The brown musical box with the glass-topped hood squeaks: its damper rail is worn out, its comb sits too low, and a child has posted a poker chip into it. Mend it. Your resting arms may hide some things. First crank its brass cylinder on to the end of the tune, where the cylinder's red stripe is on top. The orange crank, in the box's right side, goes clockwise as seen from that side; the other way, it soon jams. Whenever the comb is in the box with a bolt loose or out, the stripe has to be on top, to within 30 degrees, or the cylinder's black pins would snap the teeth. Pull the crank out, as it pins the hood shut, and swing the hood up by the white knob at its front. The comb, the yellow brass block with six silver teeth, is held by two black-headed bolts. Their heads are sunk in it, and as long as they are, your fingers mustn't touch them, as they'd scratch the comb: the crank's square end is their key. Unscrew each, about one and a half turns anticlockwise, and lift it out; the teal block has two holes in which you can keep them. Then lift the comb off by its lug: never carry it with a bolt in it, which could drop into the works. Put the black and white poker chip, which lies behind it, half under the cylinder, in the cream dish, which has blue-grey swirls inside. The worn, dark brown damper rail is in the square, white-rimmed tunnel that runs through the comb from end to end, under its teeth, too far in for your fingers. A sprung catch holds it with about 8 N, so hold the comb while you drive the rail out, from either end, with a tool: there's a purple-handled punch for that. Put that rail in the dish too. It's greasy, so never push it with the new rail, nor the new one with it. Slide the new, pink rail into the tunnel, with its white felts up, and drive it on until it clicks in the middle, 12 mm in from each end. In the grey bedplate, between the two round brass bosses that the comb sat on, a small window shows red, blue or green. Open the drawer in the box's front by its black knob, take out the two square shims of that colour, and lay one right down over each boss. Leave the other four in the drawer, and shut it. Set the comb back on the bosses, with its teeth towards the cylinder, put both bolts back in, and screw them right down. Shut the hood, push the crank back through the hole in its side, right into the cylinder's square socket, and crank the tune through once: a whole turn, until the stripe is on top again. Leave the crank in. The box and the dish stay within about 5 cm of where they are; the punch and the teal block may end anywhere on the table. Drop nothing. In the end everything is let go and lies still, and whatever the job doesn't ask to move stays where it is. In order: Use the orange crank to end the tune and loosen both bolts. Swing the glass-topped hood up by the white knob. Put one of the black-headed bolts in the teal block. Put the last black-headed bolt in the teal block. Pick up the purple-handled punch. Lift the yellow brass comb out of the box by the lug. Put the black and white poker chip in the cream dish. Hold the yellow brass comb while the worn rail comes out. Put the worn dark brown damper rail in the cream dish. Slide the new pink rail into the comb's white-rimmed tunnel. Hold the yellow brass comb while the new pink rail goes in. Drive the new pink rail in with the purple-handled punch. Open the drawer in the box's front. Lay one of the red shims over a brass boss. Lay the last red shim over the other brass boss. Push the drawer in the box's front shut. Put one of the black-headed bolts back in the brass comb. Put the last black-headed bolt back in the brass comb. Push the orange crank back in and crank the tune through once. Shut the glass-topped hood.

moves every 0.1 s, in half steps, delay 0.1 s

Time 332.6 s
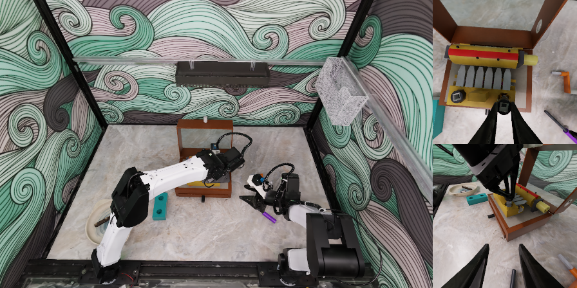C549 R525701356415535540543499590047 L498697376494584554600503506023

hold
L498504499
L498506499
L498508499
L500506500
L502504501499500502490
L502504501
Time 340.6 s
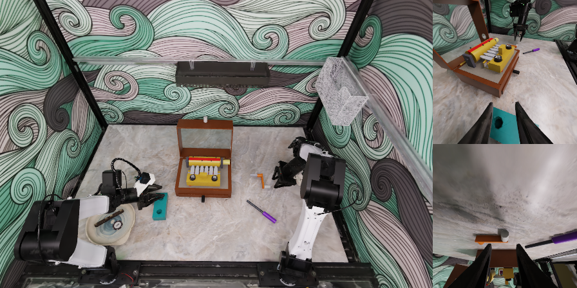C549 R565719380460591501499500400039 L447703361586535537539500408038

L499498504
R494504500 L499498504
R489506500
R478516500
R470524501
R468526500
R470526501
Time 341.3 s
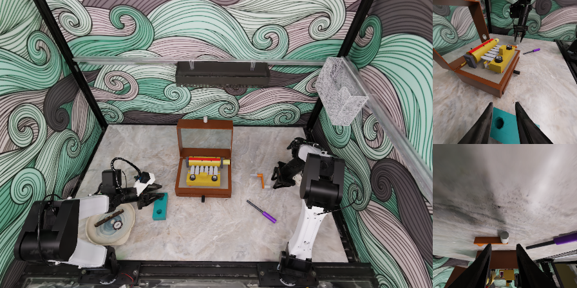C549 R562721380460592500498499400039 L447703361586535537539500408038

R479526504
R484526502
R484524502
R487524501
R487526501
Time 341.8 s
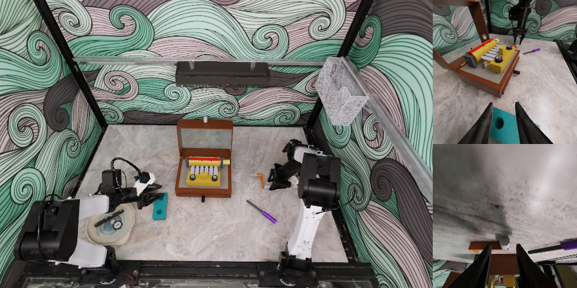C549 R560724380460592501497500400039 L447703361586535537539500408038

R489526500
R490520498
R492512499
R492508499
R492508499
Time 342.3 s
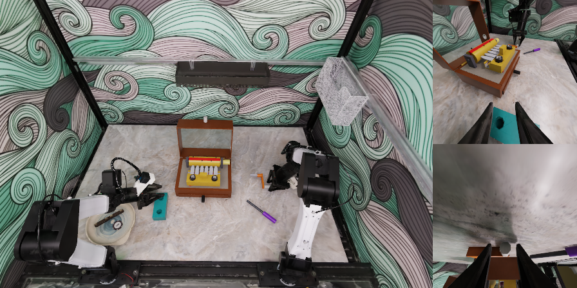C549 R560727381460592501497500400039 L447703361586535537540501408038

R490508498
R493506497
R494504498
R494504498
R495504496
R495504496
R495504496
R495504496
R495504496
R495504496
R495504496
R495504496
R493502495
R491498496
R491498496
R491500496
